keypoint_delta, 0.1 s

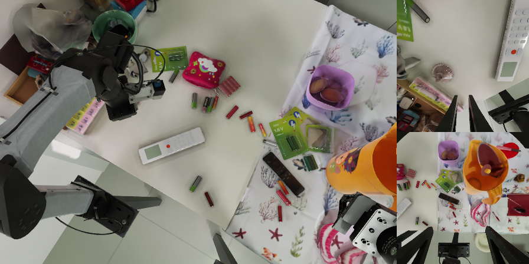R 292 455 -26, 21 89 40, 88 1 -48, 92. L -192 653 241, 4 100 5, 30 4 -95, 20. Camera 758, 0 97 26, 100 0 0

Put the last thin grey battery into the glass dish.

R500500500496500502504500498 L562501480503501502505498512
